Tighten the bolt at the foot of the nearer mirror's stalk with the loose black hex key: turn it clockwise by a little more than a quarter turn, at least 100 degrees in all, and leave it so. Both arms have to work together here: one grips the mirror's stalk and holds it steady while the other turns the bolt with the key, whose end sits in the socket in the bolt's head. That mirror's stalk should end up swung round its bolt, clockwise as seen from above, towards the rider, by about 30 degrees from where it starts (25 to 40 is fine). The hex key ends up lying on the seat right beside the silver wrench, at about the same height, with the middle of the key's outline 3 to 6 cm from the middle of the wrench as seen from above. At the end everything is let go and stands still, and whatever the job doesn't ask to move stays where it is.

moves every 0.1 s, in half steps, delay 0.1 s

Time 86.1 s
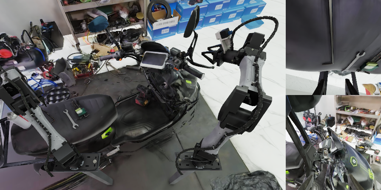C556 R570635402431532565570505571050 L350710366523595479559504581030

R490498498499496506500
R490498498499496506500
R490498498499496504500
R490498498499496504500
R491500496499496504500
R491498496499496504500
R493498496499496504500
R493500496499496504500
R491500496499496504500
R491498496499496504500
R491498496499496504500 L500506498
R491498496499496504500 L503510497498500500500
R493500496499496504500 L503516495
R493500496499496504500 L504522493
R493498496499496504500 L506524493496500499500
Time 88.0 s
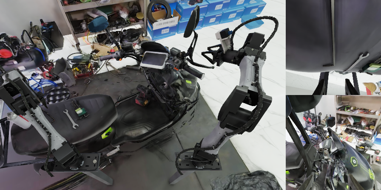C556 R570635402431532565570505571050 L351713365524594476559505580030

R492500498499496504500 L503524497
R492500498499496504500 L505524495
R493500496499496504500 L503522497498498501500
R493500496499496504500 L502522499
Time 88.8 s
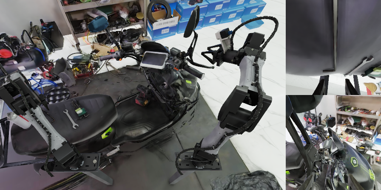C556 R570635402431531565569506572050 L351718364523594475559507580030

R494502499 L505526495496498501500
R496502499 L505526495
L503524495
L503524495
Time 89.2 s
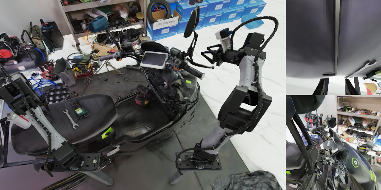C556 R569634401430531564569506572050 L351720363524594474559508580030

L505526495
L505524497
L505526497
L503528497
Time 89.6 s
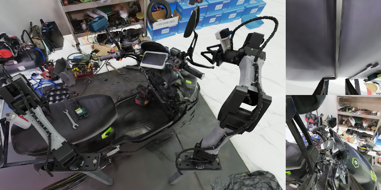C556 R569634401430531564569506572050 L352722363524593473559508580030

L503526497
L505526497
L504526499
L505524497
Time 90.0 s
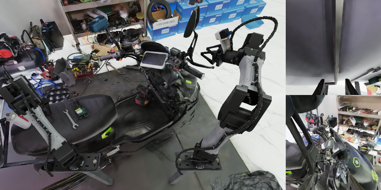C556 R569635401429531564568507573050 L352725362524593473559508580030

L503526497
L505526497
L505528497
L505530497
L500500500500500500500
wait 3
L502508500500500500487
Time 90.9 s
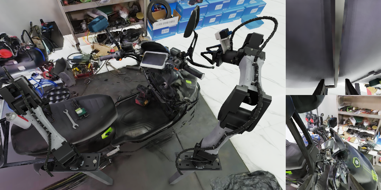C556 R569635401429531564568507573050 L352726362523593473559508580030

L502516500500500500487
L500520500500500500486
L500524500500500500492
L500522502500500500495
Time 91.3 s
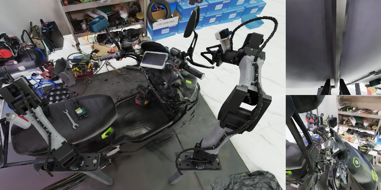C556 R569635401429531564568507573050 L352726362524593473559508580012

L499522504
L500522502
L499522504
L499522504
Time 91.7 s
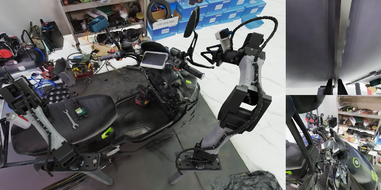C556 R569635401429531564568507573050 L352726362524593472559509580009

L499522504502500500490
L500522502502500500490
L499522504
L499522504
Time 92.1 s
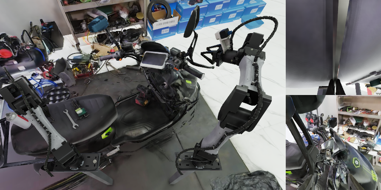C556 R569635401429531564568507573050 L352726362524593472559509580004

L499522504
L499522504
L499522504
L499520504
L499520504
L499520504
L499520504
L499520504
L499520504
L500520502502500500508
L499520504
L500520502
L500520502
L500520502
L500520502
L499520504
L500520502
L499520504
L500520502
L499520504
L500520502
L500520502
L500520502
L499520504
L500508502502500500505
L502496500500500500500
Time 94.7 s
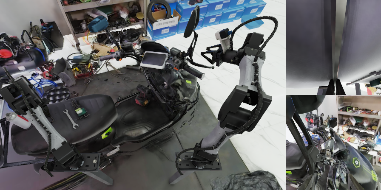C556 R569635401429531564568507573050 L352726362524593472559509580005

L508478500
L513458497501500502500
L532418506507502512500
L548378514511502521500
L555346551529502540500
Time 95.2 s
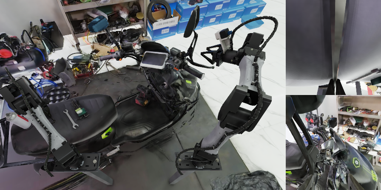C556 R569635401429531564568507573050 L355725361524593471560510579005

L553336587547500559500
L557348611562496565500
L557366627572492567500
L560378632578490559500
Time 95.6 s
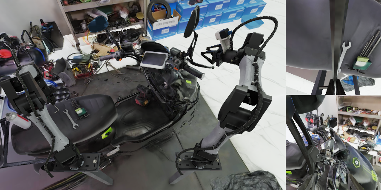C556 R569635401429531564568507573050 L368703372499599489562509578005

L564378633582488551500
L572370631584488542500
L581360631588490534500
L592352628591490525500
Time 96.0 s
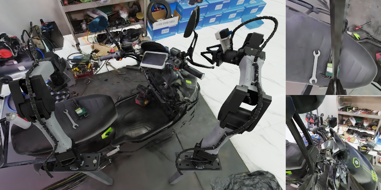C556 R569635401429531564568507573050 L383691390477595522563497578005

L598346621592490519500
L602342610592490511500
L606338603592490502500
L609334591590490496500
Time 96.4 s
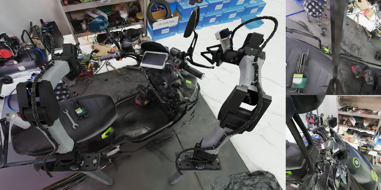C556 R569635401429531564568507573050 L402677407471579554566476571004

L613328584589490489500
L618322573587490482500
L621314567588490479500
L625308560587490472500
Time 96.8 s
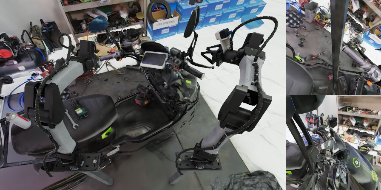C556 R569635401429531564568507573050 L424664418474560576566453559004

L629314553584492467500
L632334541577492464500
L634346531572492460500
L637354520569494455500
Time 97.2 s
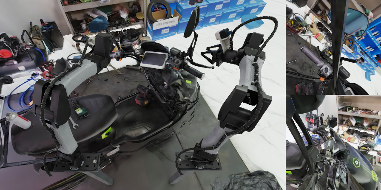C556 R569635401429531564568507573050 L448646426481536591559430540004

L638356510565494452500
L639364495562496449500
L641372488556496448500
L642388476550496447500
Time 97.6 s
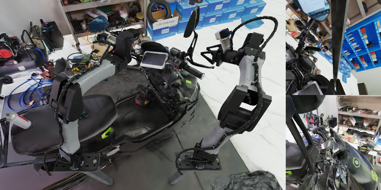C556 R569635401429531564568507573050 L474635429487516598547414521004

L644402468546498448500
L643426455537500450500
L643444447532502452500
L635462439525504459500
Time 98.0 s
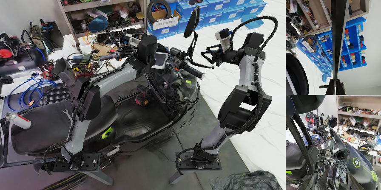C556 R569635401429531564568507573050 L503630425492503600530405505004

L627474435520504462500
L606480438516506469500
L589480442513506472500
L564476450510504476500
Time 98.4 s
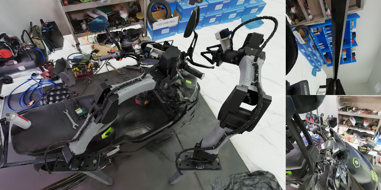C556 R569635401429531564568507573050 L527635415498498600520402499004

L550470457510504478500
L531464468509502482500
L518462476508502483500
L506458485508502485500
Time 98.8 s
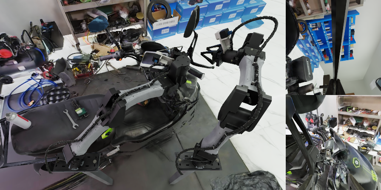C556 R569635401429531564568507573050 L537638409500497600516401497004

L498456491508502485500
L495454495508500485500
L496454493508500485500
L495454495508500485500
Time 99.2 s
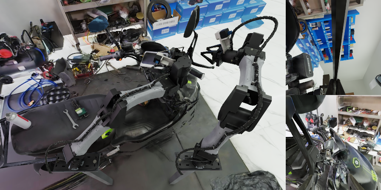C556 R569635401429531564568507573050 L538638408500497600515401497004

L495456495507502487500
L496458493507502487500
L496458493507502487500
L496458493507502487500
L496458493507502487500
L496458493507502487500
L495460495507502489500
